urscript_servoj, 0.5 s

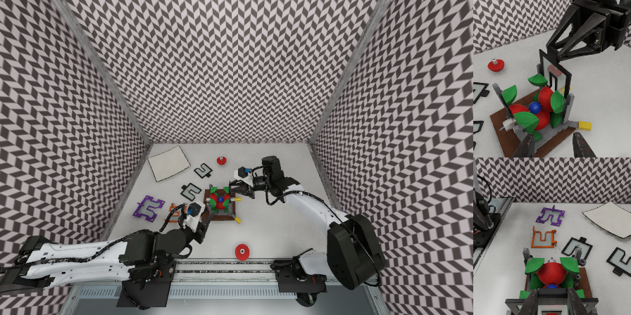R joints 22 84 53 -8 -62 -37, 270 -32 220, 1 96 -28, 100 0 1, 23. L joints -80 49 30 -8 -42 -18, 162 56 222, 77 -54 -34, -57 -82 0, 31. Camera -45 -55 799, 63 1 -77, 0 -100 -1
servoj([0.3925, 1.4612, 0.9200, -0.1453, -1.0769, -0.6470]) # right
rq_move(191) # right
servoj([-1.3926, 0.8516, 0.5171, -0.1314, -0.7345, -0.3111]) # left
rq_move(169) # left

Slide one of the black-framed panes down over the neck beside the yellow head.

servoj([0.3877, 1.5209, 0.8319, 0.0091, -1.0822, -0.6416]) # right
rq_move(229) # right
rq_move(168) # left
